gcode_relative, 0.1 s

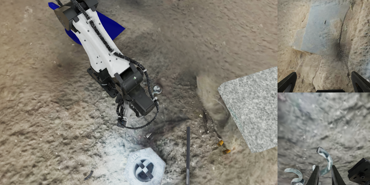R 5 -210 55, 0 -1 -100, 48 -87 1, 21. L 280 439 309, 46 -2 -89, -2 -100 1, 94. Camera 151 -13 772, -27 -28 -92, -72 69 0

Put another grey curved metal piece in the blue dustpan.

T1 G91 G1 X24.9 Y-9.6 Z1.5 A0.0 B0.0 C-4.2 S0.0
